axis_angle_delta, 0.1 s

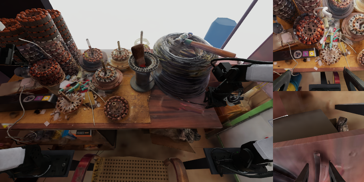R 267 -367 16, 0 7 -100, -98 18 1, 33. L 275 440 304, 48 0 -88, -3 -100 -2, 92. Camera -26 24 549, 59 -1 -81, -1 -100 1

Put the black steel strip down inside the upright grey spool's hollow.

right position: 0.0 0.1 -0.3; rotation: 0.29 0.06 0.96 0.8; gripper: 3.2
left rotation: 0.23 -0.97 -0.12 0.1
